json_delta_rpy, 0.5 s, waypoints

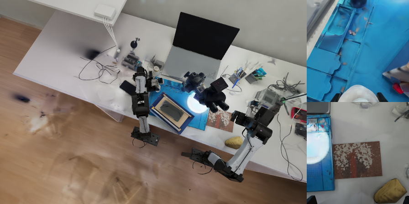R 281 -278 300, 47 0 -88, -1 -100 -1, 95. L 374 268 83, 28 -65 -70, -92 -38 -1, 40. Camera -64 145 1220, 27 10 -96, 34 -94 0

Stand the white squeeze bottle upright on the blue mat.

{"left": {"position": {"x": 0.1, "y": -0.9, "z": -9.4}, "rotation": {"roll": -0.3, "pitch": 0.2, "yaw": -0.1}, "grip": 0.38}}
